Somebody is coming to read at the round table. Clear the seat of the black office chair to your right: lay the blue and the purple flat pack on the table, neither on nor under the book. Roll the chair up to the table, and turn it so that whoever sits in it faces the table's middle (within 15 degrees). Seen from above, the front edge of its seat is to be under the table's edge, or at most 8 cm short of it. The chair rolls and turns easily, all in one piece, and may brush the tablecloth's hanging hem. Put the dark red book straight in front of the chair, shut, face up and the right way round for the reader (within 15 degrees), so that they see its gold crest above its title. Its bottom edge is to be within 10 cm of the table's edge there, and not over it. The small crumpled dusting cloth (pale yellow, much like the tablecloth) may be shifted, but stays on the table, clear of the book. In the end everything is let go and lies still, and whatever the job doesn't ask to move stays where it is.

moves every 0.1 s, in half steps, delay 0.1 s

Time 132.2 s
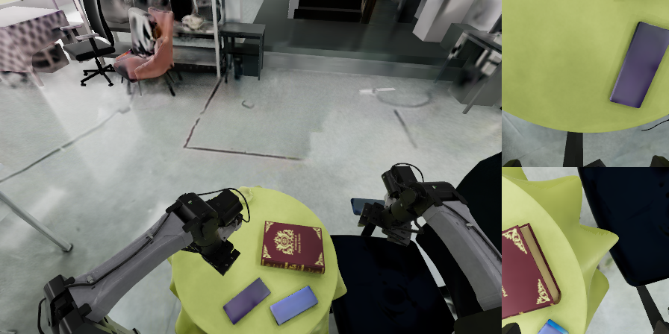C545 R602659338500597524591510459090 L477662319509599511583499444089

R565474395511466472500 L421466496534492484500
R550486423507474478500 L446474504529496488500
R540496442504480480500 L464480510525500492500
R527506467501486486500 L487486519520502496500
R517510483498492488500 L498494523516504497500
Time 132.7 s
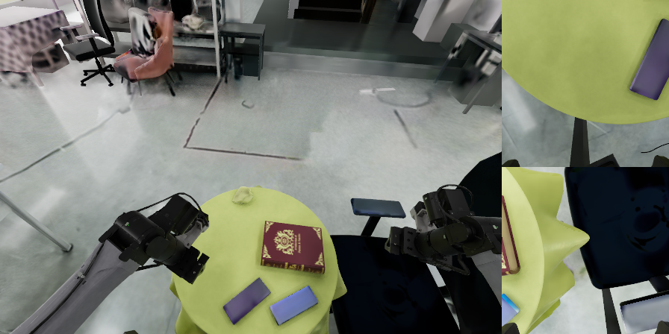C545 R611653323505595532596504474090 L464657315514596523586499449089

R512512492498496491500 L504494523514504498500
R510510494498498491500 L504492523514504498500
R510510494499500493500 L504492523514502498500
R510510494498500494500 L504492523513502497500
R509508498 L503492519513502497500
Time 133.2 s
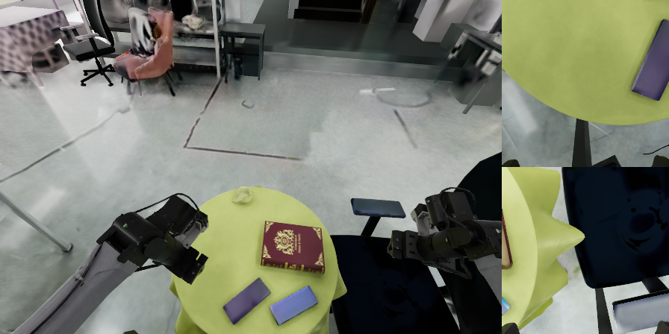C545 R612655322506595530597501476090 L464657316515596524586500448089

R506500500 L502494514510502499500
R504500502 L499494508507500499500
R503498503 L500498506
R503498503
R501498504
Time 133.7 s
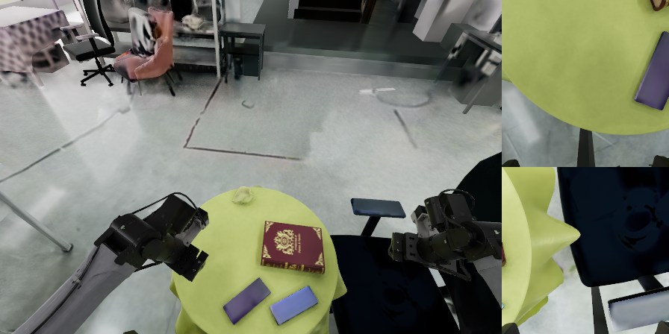C545 R612655321508595530597499476090 L464657318516594529585501448089

R500498506
R498498504
R498498504
R498498504
R498498504
R498498504
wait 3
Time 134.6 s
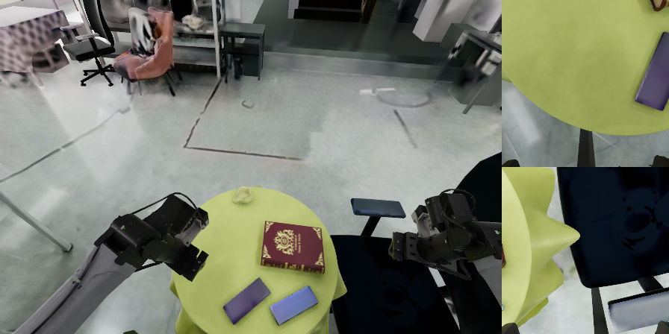C545 R613655321508595530597500476090 L464657318516594529585501448089

hold
hold
hold
hold
hold
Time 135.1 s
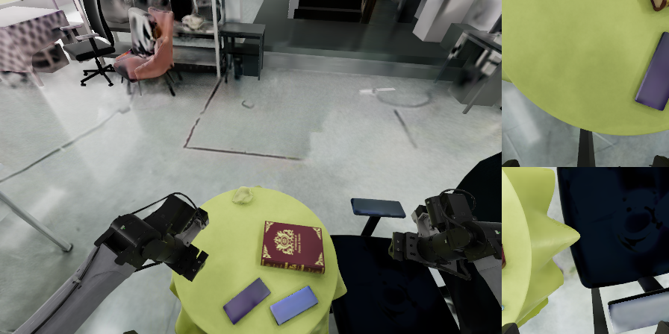C545 R613655321508595530597500476090 L464657318516594529585501448089

hold
hold
hold
hold
hold
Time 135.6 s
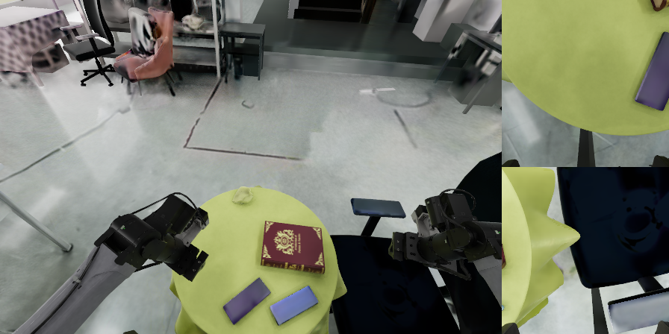C545 R613655321508595530597500476090 L464657318516594529585501448089

done
